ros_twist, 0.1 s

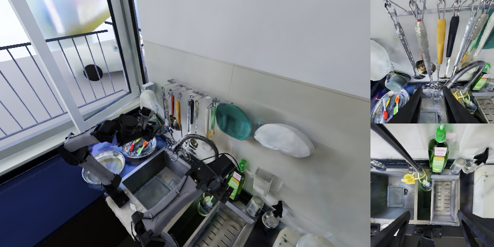R 273 -265 315, 45 3 -89, 4 -100 -2, 92. L 268 97 462, 97 1 -25, 0 -100 -5, 41. Camera -95 -428 984, 57 52 -63, 67 -74 -1

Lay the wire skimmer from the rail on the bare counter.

right_twist: {linear: {x: 0.000, y: 0.000, z: 0.000}, angular: {x: 0.00, y: 0.00, z: 0.00}}
right_gripper: {position: 0.092}
left_twist: {linear: {x: 0.019, y: -0.021, z: 0.010}, angular: {x: 0.03, y: -0.03, z: 0.06}}
left_gripper: {position: 0.040}
